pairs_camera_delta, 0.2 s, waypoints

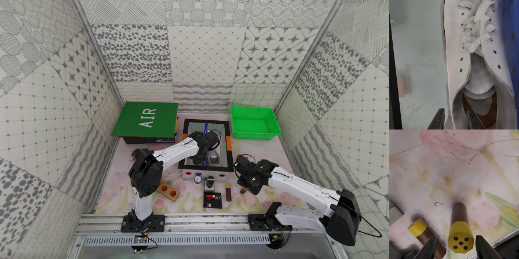R 262 284 796, 6 50 86, 79 50 -35, 45. L -4 143 873, -17 29 94, 96 26 10, 26. Camera 886, 2 -63 -77

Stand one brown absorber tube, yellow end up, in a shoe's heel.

R: position x=+1 y=+5 z=+8 rotation rx=-0.2 ry=+0.1 rz=-0.5 | L: position x=-2 y=+0 z=-15 rotation rx=-0.7 ry=+0.6 rz=+0.2 grip=+1
